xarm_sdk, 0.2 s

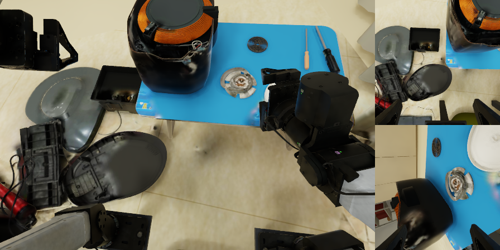R 340 -122 138, 83 26 -50, -48 -15 -87, 84. L 270 275 309, 47 0 -88, 1 -100 0, 95. Camera 62 3 560, 38 10 -92, 10 -99 -6
right.set_servo_cartesian([340.4, -122.3, 137.6, -120.0, 0.2, -72.7])
right.set_gripper_position(755)
left.set_servo_cartesian([269.8, 274.9, 309.0, 179.8, -27.9, 0.5])
left.set_gripper_position(849)

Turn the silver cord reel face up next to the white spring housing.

right.set_servo_cartesian([331.7, -125.2, 136.8, -122.0, 0.1, -72.7])
right.set_gripper_position(764)
left.set_servo_cartesian([269.7, 274.8, 309.1, 179.8, -27.9, 0.5])
left.set_gripper_position(850)
